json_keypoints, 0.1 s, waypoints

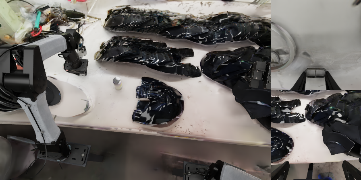R 282 -346 318, 48 0 -88, 1 -100 0, 95. L 378 337 14, -1 0 -100, 3 -100 0, 35. Camera -7 -20 750, 41 9 -91, 16 -99 -2
{"right": {"points": [224.8, -346.4, 423.6, 281.5, -288.6, 318.1, 282.7, -403.2, 318.1]}, "left": {"points": [379.4, 337.1, 133.5, 378.6, 309.7, 13.5, 376.9, 364.9, 13.6]}}

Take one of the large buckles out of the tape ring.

{"right": {"points": [224.8, -346.4, 423.6, 281.6, -288.6, 318.2, 282.7, -403.1, 318.2]}, "left": {"points": [377.8, 336.5, 128.2, 377.4, 301.2, 8.3, 374.9, 370.7, 8.0]}}
